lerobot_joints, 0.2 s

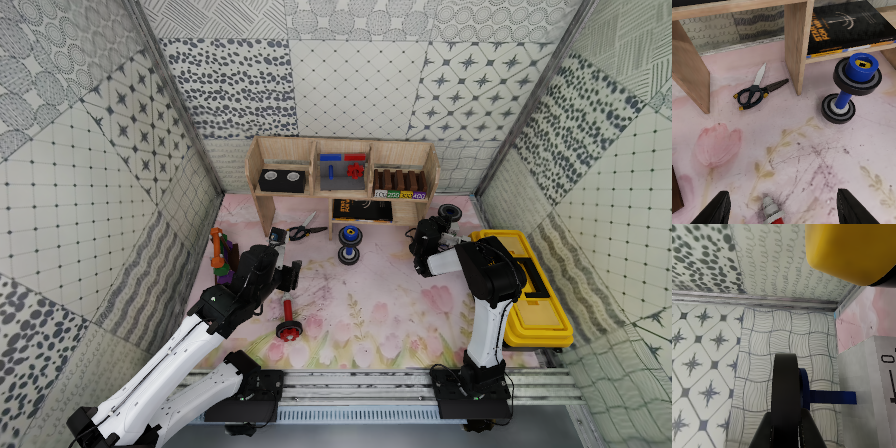R joints 14 116 51 61 61 90, 478 -326 156, 70 -71 -4, -9 -3 -100, 16. L joints -34 44 48 -40 -15 -8, 253 196 251, 78 -23 -57, -29 -96 -1, 68. Camera -122 72 881, 62 -1 -78, 0 -100 1
{"right_j1.pos": 14.5, "right_j2.pos": 116.1, "right_j3.pos": 50.9, "right_j4.pos": 61.4, "right_j5.pos": 60.7, "right_j6.pos": 89.7, "right_grip.pos": 17, "left_j1.pos": -34.0, "left_j2.pos": 44.0, "left_j3.pos": 48.1, "left_j4.pos": -39.7, "left_j5.pos": -15.3, "left_j6.pos": -8.4, "left_grip.pos": 75}

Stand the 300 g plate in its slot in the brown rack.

{"right_j1.pos": 15.5, "right_j2.pos": 103.7, "right_j3.pos": 53.8, "right_j4.pos": 45.9, "right_j5.pos": 60.6, "right_j6.pos": 86.7, "right_grip.pos": 0, "left_j1.pos": -34.0, "left_j2.pos": 44.0, "left_j3.pos": 48.1, "left_j4.pos": -39.7, "left_j5.pos": -15.3, "left_j6.pos": -8.4, "left_grip.pos": 76}
